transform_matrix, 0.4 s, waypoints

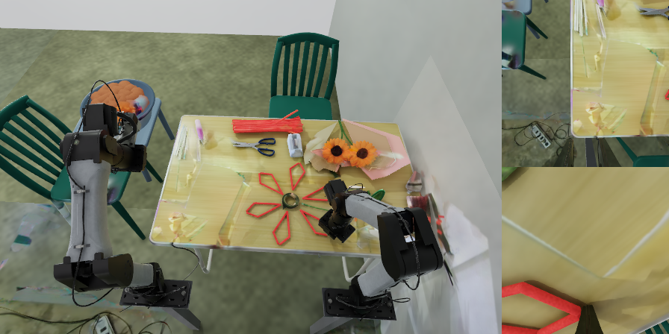R 216 -251 13, -2 0 -100, -70 -71 1, 0. L 274 339 331, 48 -3 -87, -1 -100 2, 21. Camera -185 1 985, 57 3 -82, 5 -100 -1
right matrix: 0.710 -0.704 -0.016 0.216 -0.704 -0.710 0.003 -0.251 -0.013 0.010 -1.000 0.013; gripper: 0.000
left matrix: 0.875 -0.010 0.485 0.274 0.003 -1.000 -0.025 0.339 0.485 0.024 -0.874 0.331; gripper: 0.021

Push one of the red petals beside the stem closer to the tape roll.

right matrix: 0.708 -0.706 0.001 0.221 -0.706 -0.708 0.007 -0.250 -0.004 -0.006 -1.000 0.014
left matrix: 0.876 -0.020 0.483 0.275 -0.005 -0.999 -0.033 0.339 0.483 0.026 -0.875 0.331; gripper: 0.022
